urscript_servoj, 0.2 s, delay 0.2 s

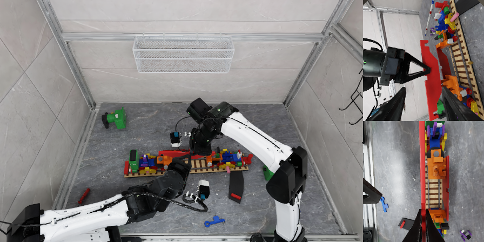R joints 42 115 114 -76 -15 -50, 294 14 197, -2 34 -94, 100 4 0, 6. L joints -65 61 36 -1 -35 77, 227 42 230, 82 -44 -35, -30 18 -94, 64. Camera -120 65 888, 64 -1 -77, 0 -100 1
servoj([0.7284, 2.0146, 1.9833, -1.3227, -0.2625, -0.8642]) # right
rq_move(239) # right
servoj([-1.1396, 1.0588, 0.6257, -0.0098, -0.6140, 1.3371]) # left
rq_move(83) # left

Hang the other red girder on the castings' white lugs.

servoj([0.7506, 2.0673, 1.8379, -1.2050, -0.1468, -0.8864]) # right
rq_move(255) # right
servoj([-1.0289, 0.9380, 0.5371, -0.0450, -0.2908, 1.2285]) # left
rq_move(81) # left
